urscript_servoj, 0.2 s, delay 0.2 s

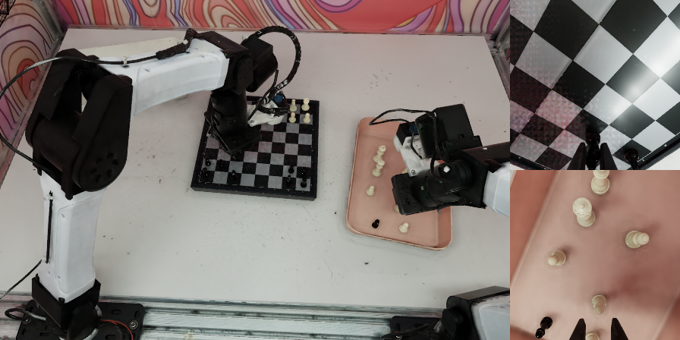R joints 15 67 36 -39 2 0, 234 -247 58, 35 7 -94, 24 -97 1, 19. L joints -36 120 94 -63 0 20, 328 72 50, 1 0 -100, -82 -58 0, 9. Camera -126 1 708, 53 4 -85, 5 -100 -1
servoj([0.2625, 1.1626, 0.6279, -0.6760, 0.0275, 0.0074]) # right
rq_move(203) # right
servoj([-0.6247, 2.0913, 1.6444, -1.1040, -0.0037, 0.3432]) # left
rq_move(230) # left

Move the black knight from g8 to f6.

servoj([0.2625, 1.1626, 0.6279, -0.6698, 0.0262, 0.0068]) # right
rq_move(202) # right
servoj([-0.6217, 2.0925, 1.6694, -1.0998, -0.0036, 0.3376]) # left
rq_move(255) # left
